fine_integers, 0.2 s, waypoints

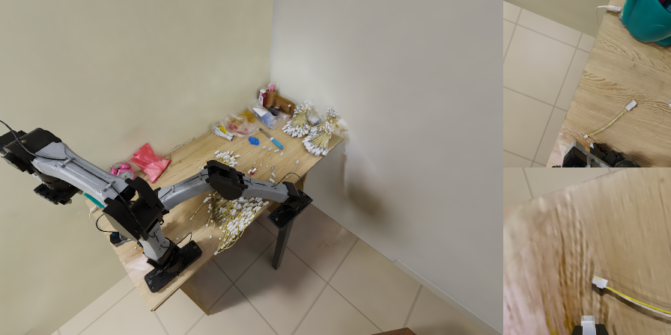R 131 337 14, 0 46 -89, 100 -1 0, 9. L 214 424 296, 27 22 -94, 63 -78 0, 34. Camera -354 126 829, 59 -31 -75, -47 -88 0
13138,33673,1422,-19709,-19441,-4716,907,21378,42415,29556,-28072,-9914,-5116,3370

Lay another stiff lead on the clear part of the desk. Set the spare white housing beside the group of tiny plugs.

13259,33487,1522,-19743,-19435,-4747,296,21395,42429,29563,-28067,-9912,-5129,3298
